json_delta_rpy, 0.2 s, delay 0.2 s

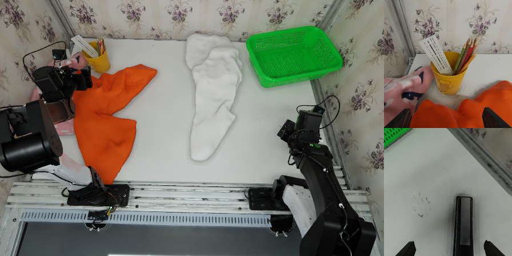R 226 -386 81, 58 -36 -73, -55 -84 -2, 71. L 427 419 165, 96 2 -29, 2 -100 0, 73. Camera -150 -3 839, 45 0 -89, 2 -100 1

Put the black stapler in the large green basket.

{"right": {"position": {"x": -4.1, "y": -1.2, "z": -5.2}, "rotation": {"roll": 0.5, "pitch": 1.1, "yaw": -0.7}, "grip": 0.81}, "left": {"position": {"x": 2.2, "y": 4.9, "z": 4.3}, "rotation": {"roll": -0.4, "pitch": -0.6, "yaw": 0.0}, "grip": 0.83}}
